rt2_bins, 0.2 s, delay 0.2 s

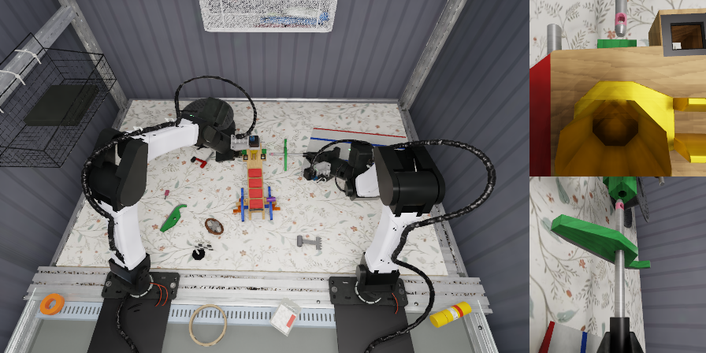R 400 -168 76, 63 73 -27, 42 -2 91, 13. L 407 58 77, 30 -47 -83, -94 0 -34, 21. Camera -189 -47 818, 56 3 -83, 3 -100 -1

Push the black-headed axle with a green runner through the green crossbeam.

0 128 129 128 128 128 128 255 128 128 128 128 128 128 255
